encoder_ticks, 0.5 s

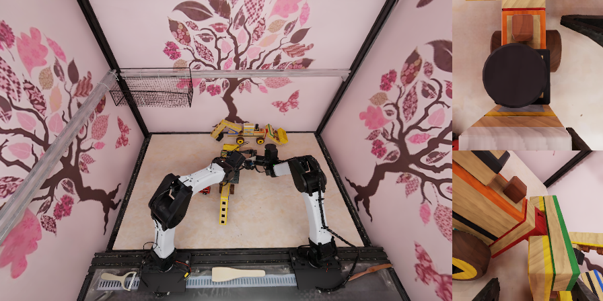R joints 16 138 77 42 -53 -65, 495 -27 64, 33 92 -19, 65 -8 75, 59. L joints -41 111 81 -37 -15 -31, 364 42 83, 45 -5 -89, -13 -99 -2, 58. Camera -123 63 887, 63 -1 -77, -2 -100 0
2229,3613,2924,2525,1445,1306,59,1583,3307,2967,1626,1877,1701,58

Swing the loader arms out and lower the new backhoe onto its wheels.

2222,3590,2910,2570,1442,1294,60,1577,3259,2984,1608,1862,1694,60
